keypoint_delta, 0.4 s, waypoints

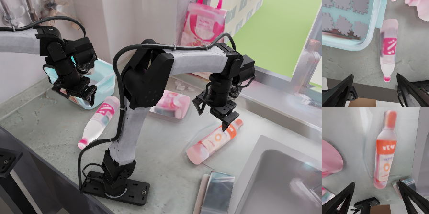R 166 673 627, -2 100 2, 69 3 -72, 92. L -278 653 706, 8 99 14, 92 -2 -39, 92. Camera 762, 0 70 71, 100 0 0

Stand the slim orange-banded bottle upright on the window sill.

R525507497504502498496498490 L562521507485504473479501458
